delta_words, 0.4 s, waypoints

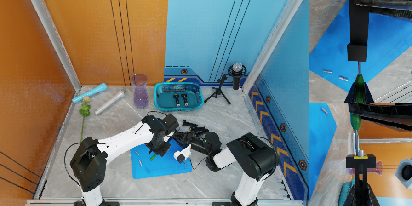R 101 786 439, -89 8 45, -7 -100 5, 16. L 23 785 361, 8 99 10, 77 0 -64, 11. Camera 900, 0 77 64, 100 -1 0

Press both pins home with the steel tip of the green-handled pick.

R left 11 down 7 near 18 tipnear 1 ccw 5 tipright 1 close 16 L right 16 up 7 away 15 tipaway 3 tipright 4 close 11
